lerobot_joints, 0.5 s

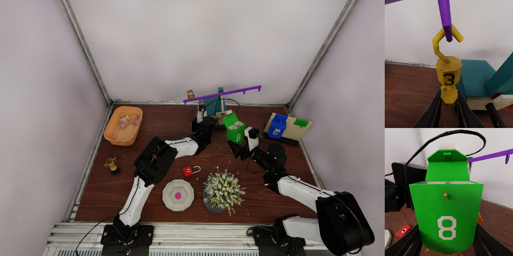R joints 16 73 24 43 -23 -1, 347 -140 199, 78 61 -11, 61 -79 -2, 70. L joints -40 128 86 26 -44 -13, 525 11 145, 97 8 -21, 9 -100 3, 26. Camera -147 63 894, 62 -1 -79, 0 -100 2
{"right_j1.pos": 15.8, "right_j2.pos": 72.8, "right_j3.pos": 24.3, "right_j4.pos": 42.6, "right_j5.pos": -22.8, "right_j6.pos": -1.1, "right_grip.pos": 75, "left_j1.pos": -39.9, "left_j2.pos": 128.0, "left_j3.pos": 85.9, "left_j4.pos": 26.1, "left_j5.pos": -43.7, "left_j6.pos": -13.0, "left_grip.pos": 28}

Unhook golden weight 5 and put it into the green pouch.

{"right_j1.pos": 15.8, "right_j2.pos": 72.8, "right_j3.pos": 24.3, "right_j4.pos": 42.6, "right_j5.pos": -22.8, "right_j6.pos": -1.1, "right_grip.pos": 64, "left_j1.pos": -39.8, "left_j2.pos": 126.9, "left_j3.pos": 85.7, "left_j4.pos": 26.1, "left_j5.pos": -41.6, "left_j6.pos": -24.2, "left_grip.pos": 20}
